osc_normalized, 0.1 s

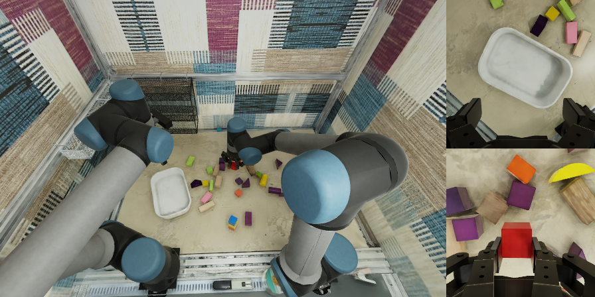R 428 -11 74, 0 0 -100, -36 -93 0, 28. L 322 298 307, -1 -1 -100, -68 -74 1, 85. Camera -114 59 877, 63 -2 -77, -3 -100 0

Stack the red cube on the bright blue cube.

[-0.150, 0.057, 0.061, 0.001, 0.001, -0.014, 0.76, 0.000, 0.000, 0.000, 0.000, 0.000, 0.000, -1.00]
